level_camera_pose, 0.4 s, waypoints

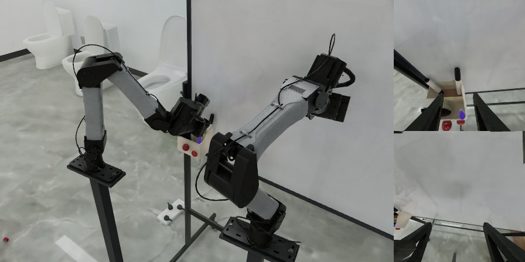R 353 428 772, 44 51 74, 87 -3 -50, 92. L 27 633 1018, 52 35 78, 78 17 -60, 53. Camera 1695, 0 56 83, 100 -1 0
R588607443544551574587497450092 L507658504552535578578517440053

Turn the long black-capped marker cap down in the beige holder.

L516665520552535578580513441052
